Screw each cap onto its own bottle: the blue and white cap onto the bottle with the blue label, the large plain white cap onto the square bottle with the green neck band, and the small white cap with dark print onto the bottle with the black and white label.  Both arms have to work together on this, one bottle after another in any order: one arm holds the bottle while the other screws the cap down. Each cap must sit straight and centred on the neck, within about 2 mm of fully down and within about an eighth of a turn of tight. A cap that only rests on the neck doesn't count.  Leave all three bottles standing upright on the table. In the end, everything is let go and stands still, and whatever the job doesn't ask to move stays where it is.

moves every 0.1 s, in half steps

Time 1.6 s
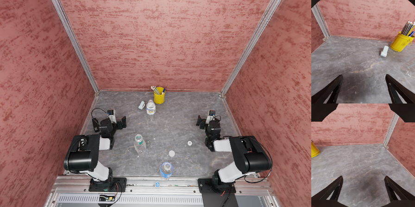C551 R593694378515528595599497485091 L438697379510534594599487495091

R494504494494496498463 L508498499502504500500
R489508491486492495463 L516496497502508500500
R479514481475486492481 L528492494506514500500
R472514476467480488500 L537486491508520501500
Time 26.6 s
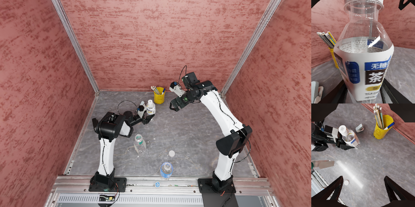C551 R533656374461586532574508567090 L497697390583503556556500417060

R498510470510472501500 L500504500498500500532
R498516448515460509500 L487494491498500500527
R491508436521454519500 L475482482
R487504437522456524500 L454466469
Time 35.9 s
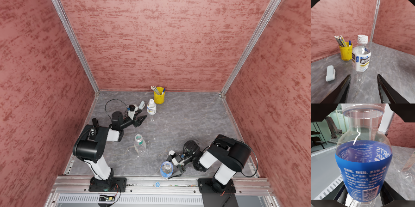C551 R515696288413511452452502588060 L484683376578514561563488423055

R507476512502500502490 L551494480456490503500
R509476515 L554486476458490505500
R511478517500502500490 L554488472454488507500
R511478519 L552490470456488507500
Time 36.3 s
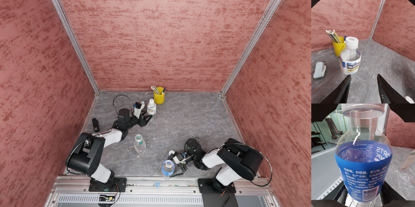C551 R517693290412511453453502588060 L494679372576526560565476428055

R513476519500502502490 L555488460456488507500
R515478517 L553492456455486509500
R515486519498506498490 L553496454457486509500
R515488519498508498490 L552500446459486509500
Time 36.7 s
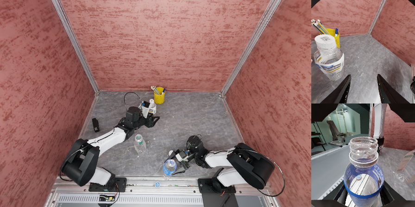C551 R519688291412510453453501588060 L505675365573539556568465435055

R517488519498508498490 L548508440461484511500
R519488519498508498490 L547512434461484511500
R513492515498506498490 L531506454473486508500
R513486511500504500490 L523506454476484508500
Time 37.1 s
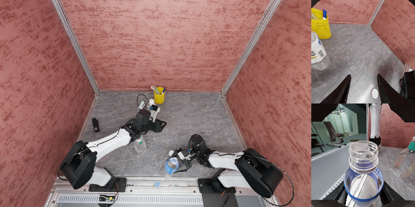C551 R522688293410510457457504590058 L514678355570551550571459444055

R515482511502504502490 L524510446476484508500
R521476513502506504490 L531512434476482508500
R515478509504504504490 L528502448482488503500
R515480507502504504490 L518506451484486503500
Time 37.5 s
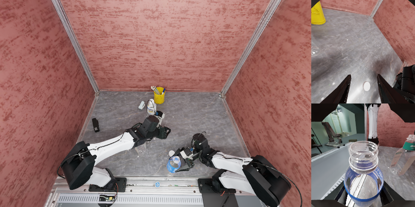C551 R524686294409511460460504592058 L519682344565560547575456451055

R516480505502504504490 L512510447482484505500
R521476509504508506490 L517516433480482507500
R516480505504504504490 L516510443484488505500
R518482503502504504490 L500514450484486505500
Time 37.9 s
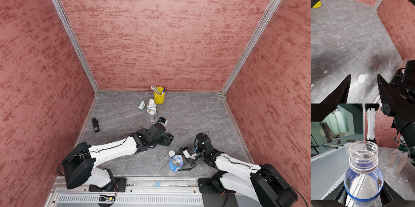C551 R527683295407510464464502593058 L523685335561566543579455457055

R520486503500506502490 L492522448484484505500
R522478504504510504490 L489532435482484507500
R516480503504506504490 L490530441484488507500
R514484505504508502490 L470542446483488511500
